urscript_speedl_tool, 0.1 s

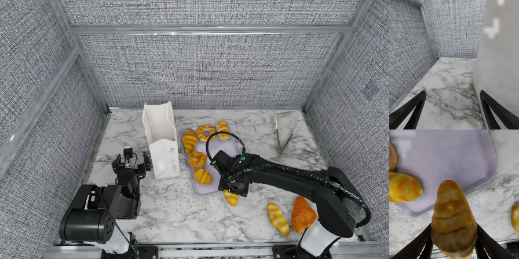R 146 802 341, 1 99 16, 97 3 -25, 60. L -262 746 464, -21 14 97, 98 8 20, 93. Camera 880, 0 78 63, 100 0 0

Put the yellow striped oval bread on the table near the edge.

speedl(in_tool([-0.199, 0.086, 0.015, 0.17, 0.04, 0.41]), a=5) # right
rq_move(100) # right
speedl(in_tool([0.000, 0.000, 0.000, 0.00, 0.00, 0.00]), a=5) # left
rq_move(0) # left
